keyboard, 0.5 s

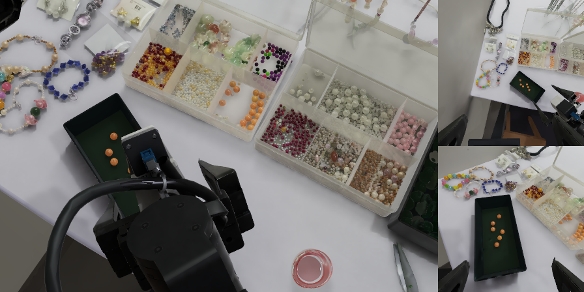R -56 532 145, -31 60 74, 91 -2 41, 91. L -174 288 210, 17 88 44, 94 -2 -33, 92. Camera 606, 0 94 34, 100 0 0

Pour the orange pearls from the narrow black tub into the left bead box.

R> a4 f12 w4 k1 q5
